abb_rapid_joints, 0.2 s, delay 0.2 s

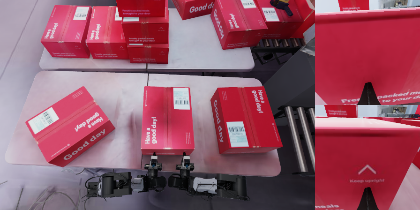R joints 82 77 10 7 82 59, 187 -172 104, 99 -6 -12, -6 -100 1, 0. L joints -85 109 34 40 -78 -33, 192 9 96, 99 -8 -12, -9 -99 -5, 0. Camera -17 0 1248, 42 -1 -91, -1 -100 1
T_ROB_R: MoveAbsJ [82.0,76.8,10.2,6.8,81.8,58.9], vmax, fine, tool0;
T_ROB_R: g_MoveTo 0.0;
T_ROB_L: MoveAbsJ [-85.2,109.3,33.7,39.6,-78.1,-32.9], vmax, fine, tool0;
T_ROB_L: g_MoveTo 0.0;

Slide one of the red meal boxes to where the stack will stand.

T_ROB_R: MoveAbsJ [79.6,72.9,11.3,7.2,77.4,55.6], vmax, fine, tool0;
T_ROB_L: MoveAbsJ [-80.2,101.7,25.5,49.4,-65.2,-23.0], vmax, fine, tool0;
